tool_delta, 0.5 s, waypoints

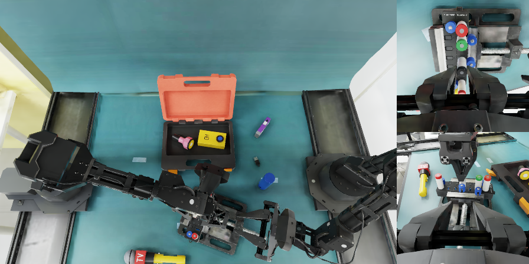R 104 755 63, -91 31 26, 28 0 96, 33. L -3 769 89, 3 100 1, 94 -3 -34, 17. Camera 873, -2 91 42, 100 2 0

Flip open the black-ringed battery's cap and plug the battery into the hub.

R501500500501499500501 L498496522504500500483
